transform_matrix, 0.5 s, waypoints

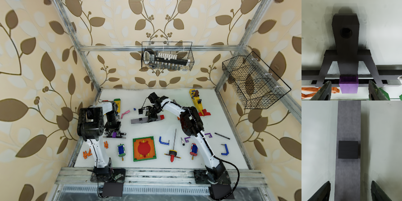R 391 85 31, -7 52 -85, 98 18 3, 57. L 263 321 27, -34 1 -94, -3 -100 0, 52. Camera -124 31 871, 64 3 -77, 2 -100 -2
right matrix: -0.167 0.984 -0.067 0.391 0.836 0.178 0.518 0.085 0.522 0.031 -0.853 0.031; gripper: 0.057
left matrix: 0.939 -0.029 -0.342 0.263 -0.028 -1.000 0.010 0.321 -0.342 0.000 -0.940 0.027; gripper: 0.052

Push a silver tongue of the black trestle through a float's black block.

right matrix: -0.135 0.987 -0.086 0.389 0.848 0.160 0.506 0.080 0.513 -0.005 -0.858 0.014; gripper: 0.058
left matrix: 0.940 -0.027 -0.341 0.263 -0.026 -1.000 0.009 0.322 -0.342 0.000 -0.940 0.027; gripper: 0.000
